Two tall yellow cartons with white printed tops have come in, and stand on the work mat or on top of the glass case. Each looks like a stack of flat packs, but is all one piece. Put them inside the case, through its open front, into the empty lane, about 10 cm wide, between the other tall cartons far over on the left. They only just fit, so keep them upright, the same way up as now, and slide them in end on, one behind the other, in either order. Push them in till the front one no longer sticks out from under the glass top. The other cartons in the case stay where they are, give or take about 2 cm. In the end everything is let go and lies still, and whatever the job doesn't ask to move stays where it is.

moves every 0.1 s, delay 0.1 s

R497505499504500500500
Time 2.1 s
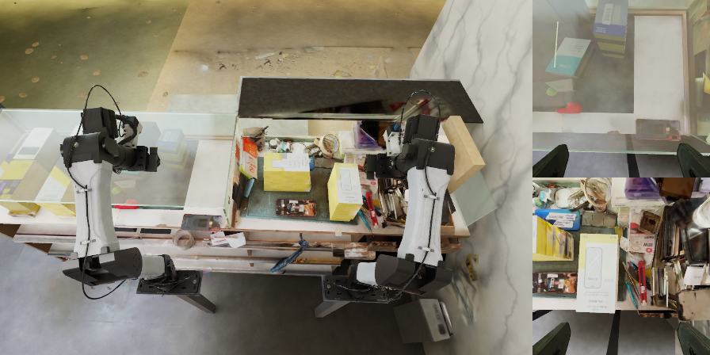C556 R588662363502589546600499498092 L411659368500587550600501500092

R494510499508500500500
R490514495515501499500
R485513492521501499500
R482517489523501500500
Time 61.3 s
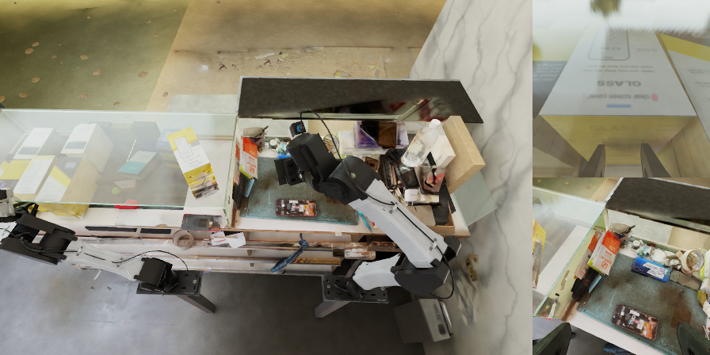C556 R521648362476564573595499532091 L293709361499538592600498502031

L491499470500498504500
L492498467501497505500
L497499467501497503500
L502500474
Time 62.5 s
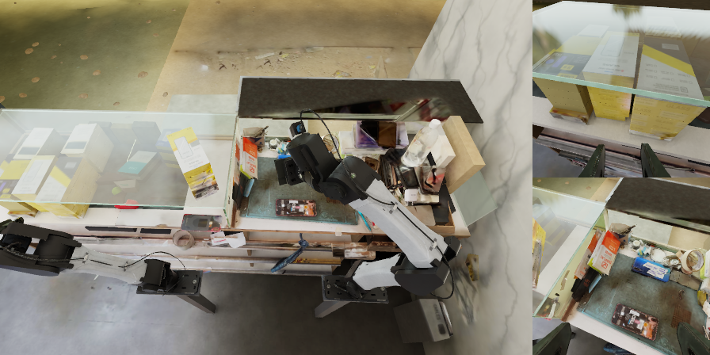C556 R521648362476564573595499532091 L302692337483538591598498519031

L512467490499491499500
L506482494499494498500
L502495497499496497500
L501501497498497497500
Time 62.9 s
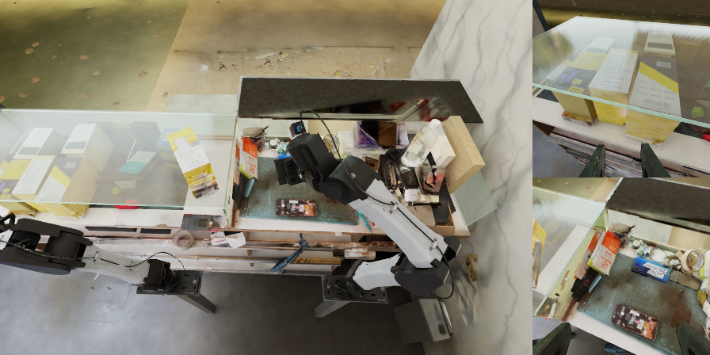C556 R521648362476564573595499532091 L306682335477537590597500525031

L500500497498497498500
L500499497498498499500
L501499498
L500499498
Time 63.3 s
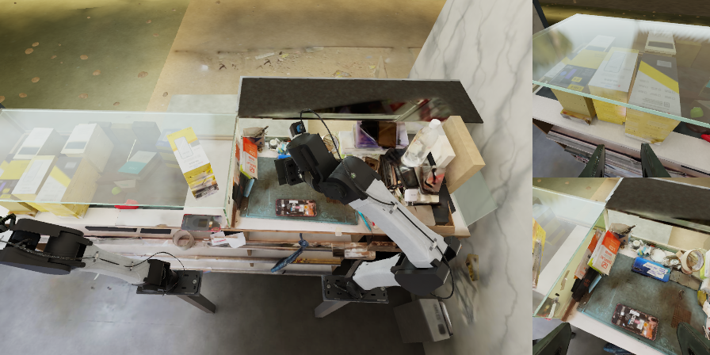C556 R521648362476564573595499532091 L306682334477537590597499525031

L500499498
L500499497
L500499498
L500499498
L500499498
L500499498
L500499498
L500498498
L501498498
L501497499
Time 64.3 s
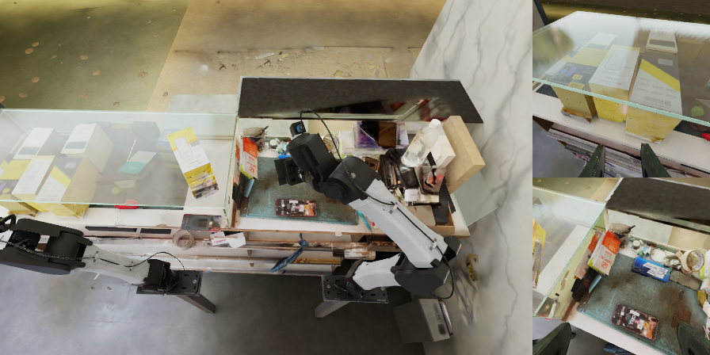C556 R521648362476564573595499532091 L306683334476538589596498526031

L501496499
L501496499
L501496499
L501496499
L501496499
L501496500
L501496500
L501496500
L501498500
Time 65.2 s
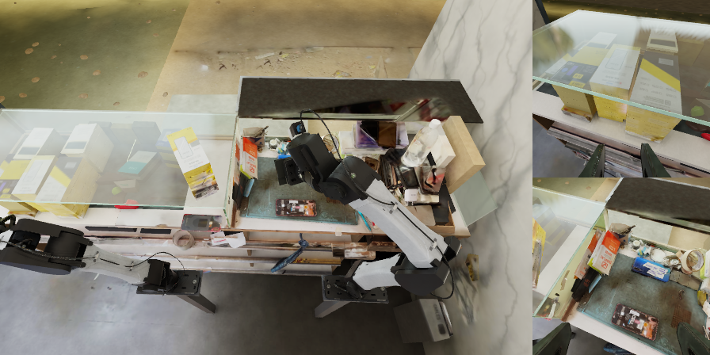C556 R521648362476564573595499532091 L306683334476539589596498527031

L501498500
L500498500
L510493506501499500540
L520489512501499500540
L535481522502498500540
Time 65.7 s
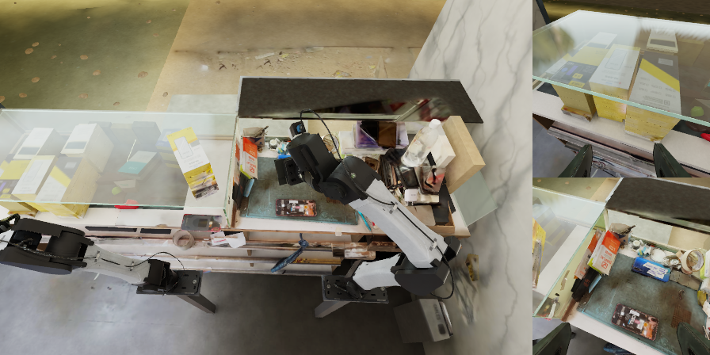C556 R521648362476564573595499532091 L307682334475539589596498528061

L544477530502498500522
L554476539503498498510
L556477540503498496500
L556480538502496494500
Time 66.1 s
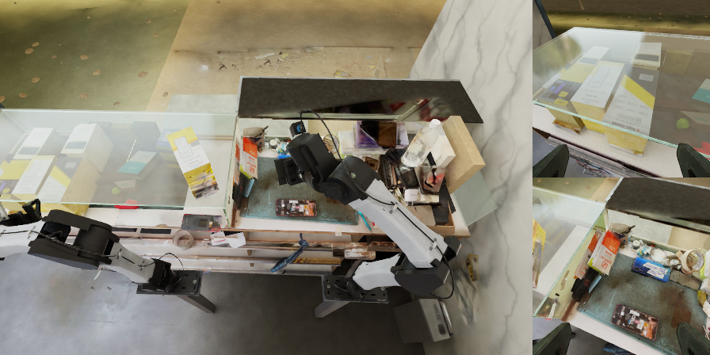C556 R521648362476564573595499532091 L322673343471535589595504529092

L554481537502495493500
L553482536502494494500
L551482536502494494500
L549483535502493494500
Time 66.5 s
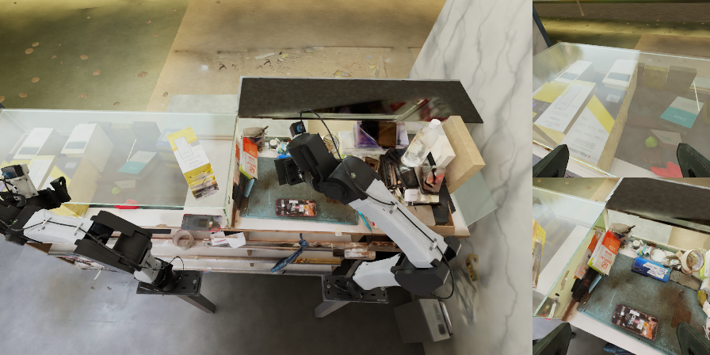C556 R521648362476564573595499532091 L342663356470532590595504530092

L547484534501492495500
L546484533501491495500
L544483533501490496500
L542484532501489496500
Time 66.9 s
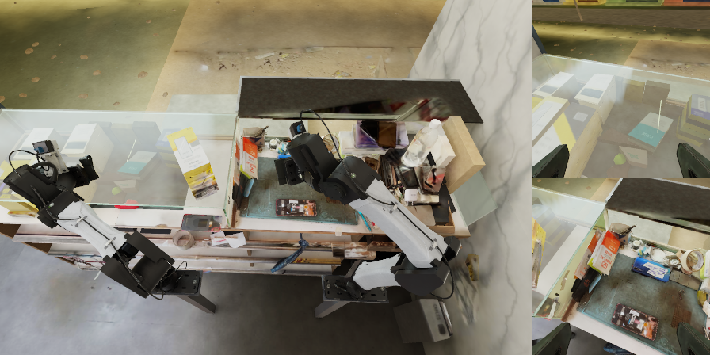C556 R521648362476564573595499532091 L365652371471529591595502530092

L541485532500488497500
L541482528501487498500
L542474523502486500500
L545471511504486502500
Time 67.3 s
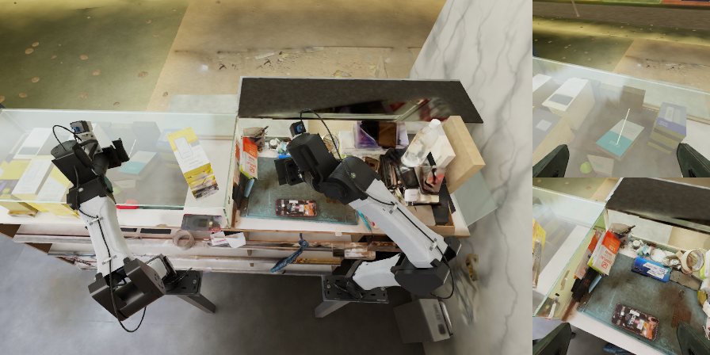C556 R521648362475564573595499532091 L383650382472532591595500530092

L548472502505485502500
L548479489505485502500
L547483481506484502500
L545486474506484502500
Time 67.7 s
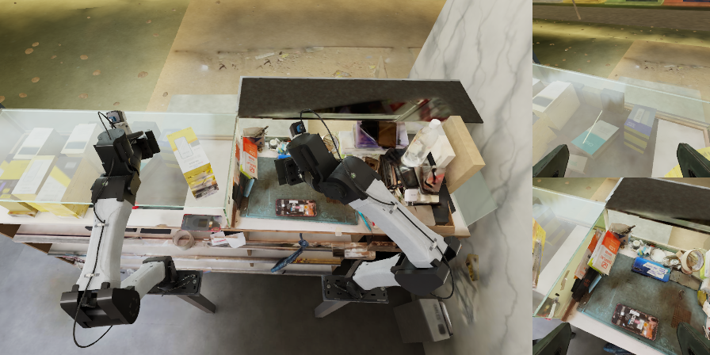C556 R521648362475564573595499532091 L410645383469529591595502532092

L544490472505483502500
L543496473505483501500
L544496474507483501500
L539497477509483500500
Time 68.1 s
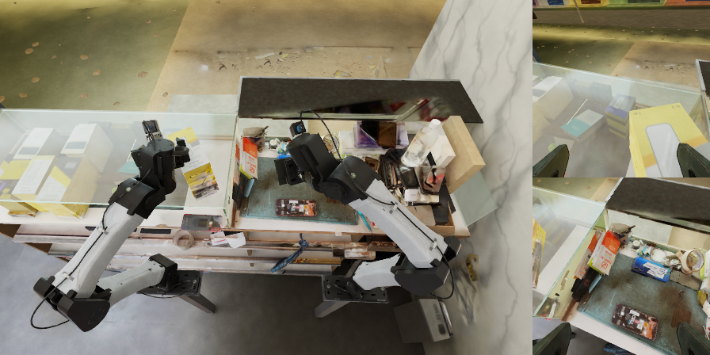C556 R521648362475564573595499532091 L429647376466529590594506533092

L535497480511484498500
L529495484513485496500
L528493488515488493500
L527492492516491491500
